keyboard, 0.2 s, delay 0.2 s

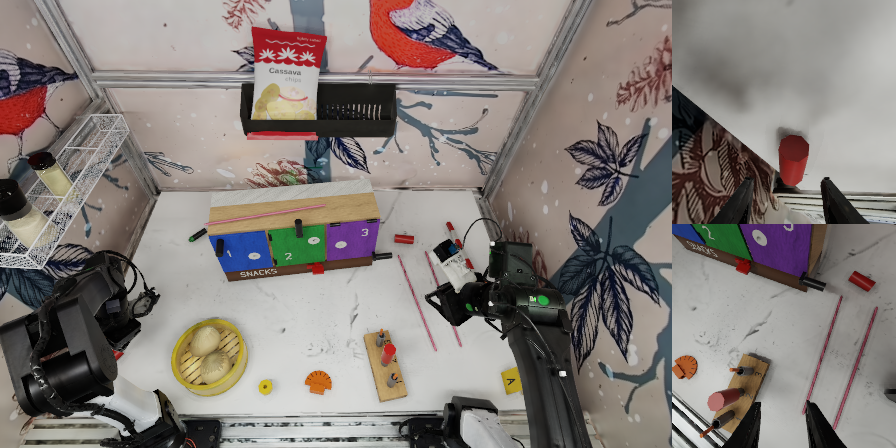R 220 651 343, -41 77 49, 83 10 54, 30. L -515 826 308, -33 93 -18, 83 20 -52, 45. Camera 883, 1 77 63, 100 -2 0

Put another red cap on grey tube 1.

L> f2
